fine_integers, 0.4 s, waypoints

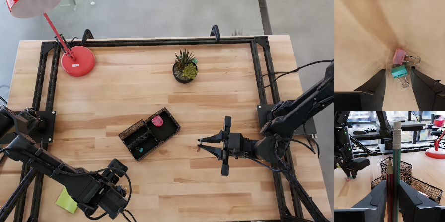R -109 -138 179, 17 98 -13, 98 -17 -2, 11. L -223 181 13, 1 0 -100, -78 63 0, 25. Camera -223 -24 869, 31 -2 -95, -3 -100 1
-10942,-13848,17871,-14515,-11909,-12440,1097,-22251,18124,1340,-13475,28316,-44,2463

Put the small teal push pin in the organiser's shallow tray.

-10927,-13837,17874,-14517,-11908,-12444,0,-22243,18146,1318,-13470,28314,-41,0
